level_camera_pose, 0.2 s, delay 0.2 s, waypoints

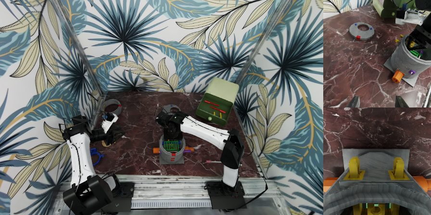R 75 752 351, 1 99 14, 100 -2 5, 46. L -202 637 335, 74 50 46, 61 -19 -77, 40. Camera 890, 1 79 61, 100 -2 0
R519688338501599514600498505046 L449659334574550546561481423040

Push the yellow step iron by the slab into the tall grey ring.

R519688338500599514600499506055 L449659334573550546561482423040
